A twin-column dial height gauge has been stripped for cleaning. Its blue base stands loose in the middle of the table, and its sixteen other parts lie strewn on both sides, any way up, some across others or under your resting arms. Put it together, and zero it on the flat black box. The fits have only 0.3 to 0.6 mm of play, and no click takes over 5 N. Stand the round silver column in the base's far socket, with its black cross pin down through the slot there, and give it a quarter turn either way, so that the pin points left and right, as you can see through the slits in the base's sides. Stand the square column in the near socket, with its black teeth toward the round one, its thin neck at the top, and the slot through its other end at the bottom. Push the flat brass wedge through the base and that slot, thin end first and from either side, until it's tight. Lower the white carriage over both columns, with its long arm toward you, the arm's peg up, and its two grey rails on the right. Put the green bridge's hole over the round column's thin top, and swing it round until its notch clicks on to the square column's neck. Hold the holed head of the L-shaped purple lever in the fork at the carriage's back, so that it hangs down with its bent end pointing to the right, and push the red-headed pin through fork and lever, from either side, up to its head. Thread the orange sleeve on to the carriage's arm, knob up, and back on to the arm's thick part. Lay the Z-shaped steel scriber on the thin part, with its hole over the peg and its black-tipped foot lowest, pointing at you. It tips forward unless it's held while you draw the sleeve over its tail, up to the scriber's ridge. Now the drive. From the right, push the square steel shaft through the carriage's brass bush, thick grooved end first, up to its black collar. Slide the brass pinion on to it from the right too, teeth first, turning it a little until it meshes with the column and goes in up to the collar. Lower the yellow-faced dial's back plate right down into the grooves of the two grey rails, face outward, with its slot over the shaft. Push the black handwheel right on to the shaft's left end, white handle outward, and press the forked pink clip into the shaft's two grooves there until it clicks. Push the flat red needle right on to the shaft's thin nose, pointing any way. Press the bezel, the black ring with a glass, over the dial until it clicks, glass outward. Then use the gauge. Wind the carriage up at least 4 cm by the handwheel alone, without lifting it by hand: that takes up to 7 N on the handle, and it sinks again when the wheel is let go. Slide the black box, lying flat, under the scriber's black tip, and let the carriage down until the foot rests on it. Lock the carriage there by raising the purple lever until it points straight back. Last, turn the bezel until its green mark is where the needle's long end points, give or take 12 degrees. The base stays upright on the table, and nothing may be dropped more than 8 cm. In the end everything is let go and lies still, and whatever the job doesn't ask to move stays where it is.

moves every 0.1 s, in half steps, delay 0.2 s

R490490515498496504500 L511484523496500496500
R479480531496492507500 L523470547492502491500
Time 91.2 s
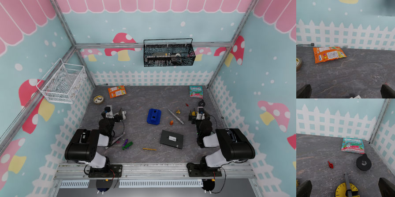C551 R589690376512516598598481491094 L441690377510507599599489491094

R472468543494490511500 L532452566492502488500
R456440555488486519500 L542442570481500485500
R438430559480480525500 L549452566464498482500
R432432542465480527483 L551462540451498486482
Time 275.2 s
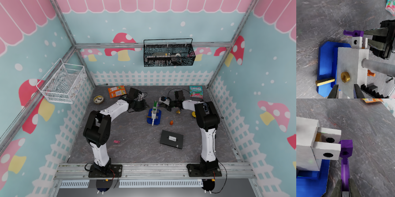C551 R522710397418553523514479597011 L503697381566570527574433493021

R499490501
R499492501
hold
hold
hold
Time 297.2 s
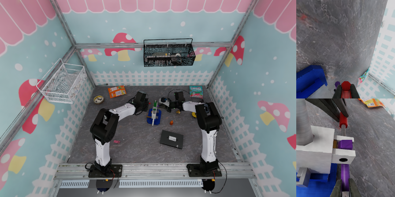C551 R521709394417551523514478597011 L503703399539566564508428569011

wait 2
L503500500500502497490
L506502500
L510502499
L513502499
L516502499
L517502498
L517502498
L516502499
L516502499
L516502499
L516502499
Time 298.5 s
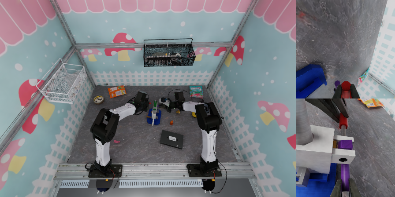C551 R521709394417551524514478596011 L503703399539566564508428569011

L514502498
L510502499
hold
hold
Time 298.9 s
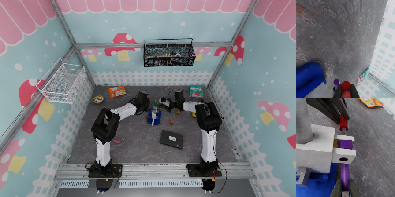C551 R521709394417551523514478597011 L505703399540566564508428569011

hold
L506500500
L513500499500502500490
L518500499
L523500498
L524500496
L520500498
L513500499
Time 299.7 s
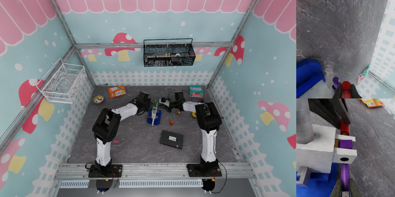C551 R521709394417551523514478597011 L508703398541566563508428569011

L514500498
L514500498
L511500497
L508500500
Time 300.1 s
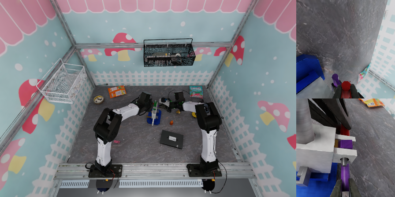C551 R521709394417551523514478597011 L510703398541566563509428569011

L508502500
L508502500
L508500500
L508502500
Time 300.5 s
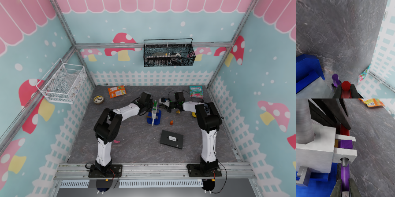C551 R521709394417551523514478597011 L510703398540566564509428569011

L508502500
L508502500
L508502500
L508502500
L508502500
L508502500
L508502500
L508500500
R500498500500500500514 L503500500
R500498500500500500512 L497500503500498500490
R523488498501502499510 L497500503500498500514
R551476496 L494500503499498501513
R552476497 L473482489501496504511
R545472498 L451458477503492509500
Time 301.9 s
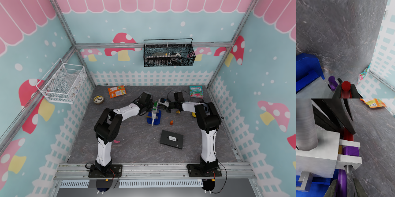C551 R521710392417551522512479597023 L511703398540566563508428569023

R528468501 L447452476504490507500
R517472498 L424444484507484516500
R514474498 L405448493509478521500
R514474498 L390460497508472529500
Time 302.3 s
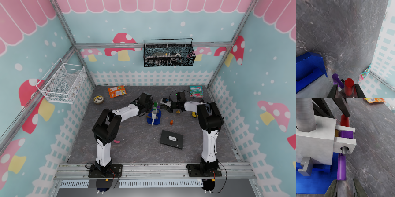C551 R525709393418553523514479597023 L509700396539566565508428568023

R511474500 L373464496506468533500
R508482500 L366460495508468534500
R506494500 L366458489507468537500
L373448480510472543500
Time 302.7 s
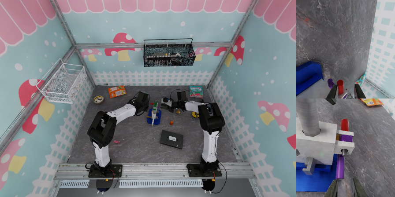C551 R526706392418552524514477596023 L499696397527566570507426567023

R500504497 L381440473511474550500
R500504500 L432440468514492553500
L481440466514506553500
L497458470510510543500
